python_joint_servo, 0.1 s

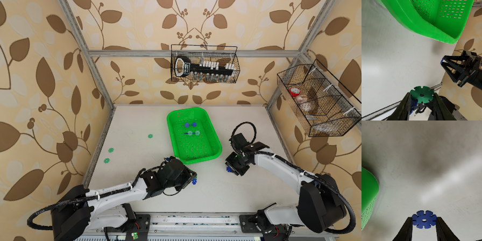R joints 23 80 51 -51 -6 70, 234 -188 75, 12 16 -98, -71 -68 -20, 31. L joints -57 67 33 -4 5 -90, 174 9 124, 35 -70 -63, 34 -53 78, 31. Camera -114 63 882, 64 0 -77, 0 -100 0
right.servo_j([0.403, 1.395, 0.892, -0.885, -0.097, 1.217])
right.gripper.move(0.031)
left.servo_j([-1.000, 1.172, 0.575, -0.074, 0.085, -1.565])
left.gripper.move(0.031)

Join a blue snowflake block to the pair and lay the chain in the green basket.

right.servo_j([0.450, 1.305, 0.918, -0.844, -0.193, 1.230])
right.gripper.move(0.020)
left.gripper.move(0.020)
